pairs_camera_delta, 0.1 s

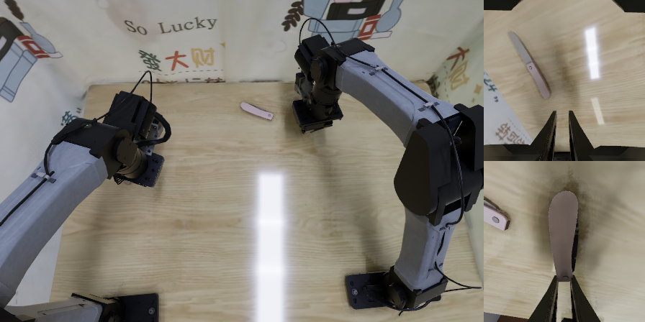R 167 -82 724, -4 40 92, 97 -20 13, 18. L -221 22 642, -11 19 98, 95 32 5, 20. Camera 705, 0 -30 -95

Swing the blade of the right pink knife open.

R: position x=-23 y=-13 z=-41 rotation rx=-2.4 ry=-1.0 rz=+22.2 grip=-14 | L: position x=+40 y=+2 z=-1 rotation rx=+4.6 ry=-6.8 rz=+20.6 grip=-1
